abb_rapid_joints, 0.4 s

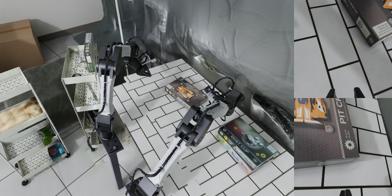R joints 12 144 122 -29 -42 -69, 569 51 69, 30 76 -58, 92 -7 38, 0. L joints 44 117 87 -44 42 56, 392 414 88, 62 -34 -71, -35 -93 14, 20. Camera -142 -441 930, 36 59 -72, 85 -52 0
T_ROB_R: MoveAbsJ [12.3,144.5,121.6,-28.9,-42.5,-68.7], vmax, fine, tool0;
T_ROB_R: g_MoveTo 0.0;
T_ROB_L: MoveAbsJ [44.3,117.3,87.1,-43.8,42.3,55.5], vmax, fine, tool0;
T_ROB_L: g_MoveTo 20.4;

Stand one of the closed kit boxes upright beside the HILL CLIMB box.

T_ROB_R: MoveAbsJ [12.9,144.9,119.1,-27.0,-43.5,-62.7], vmax, fine, tool0;
T_ROB_L: MoveAbsJ [36.3,139.1,108.8,-39.2,58.7,68.9], vmax, fine, tool0;
T_ROB_L: g_MoveTo 5.4;
